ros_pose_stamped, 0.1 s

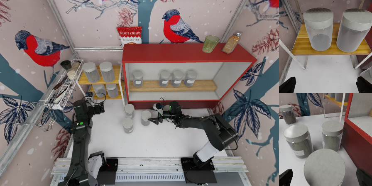R 301 -19 142, 24 93 -28, 97 -25 -2, 90. L 322 354 257, 90 0 -44, 0 -100 0, 92. Camera -123 66 883, 65 0 -76, -1 -100 0
right_pose: {position: {x: 0.3006, y: -0.0191, z: 0.1424}, orientation: {x: -0.637, y: -0.484, z: -0.470, w: 0.373}}
right_gripper: {position: 0.0904}
left_pose: {position: {x: 0.3215, y: 0.3537, z: 0.2566}, orientation: {x: -0.849, y: -0.001, z: -0.529, w: 0.000}}
left_gripper: {position: 0.0918}

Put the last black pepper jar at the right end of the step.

right_pose: {position: {x: 0.3003, y: -0.0107, z: 0.1169}, orientation: {x: -0.637, y: -0.474, z: -0.484, w: 0.367}}
right_gripper: {position: 0.0918}
left_pose: {position: {x: 0.3216, y: 0.3536, z: 0.2568}, orientation: {x: -0.848, y: -0.001, z: -0.530, w: 0.000}}
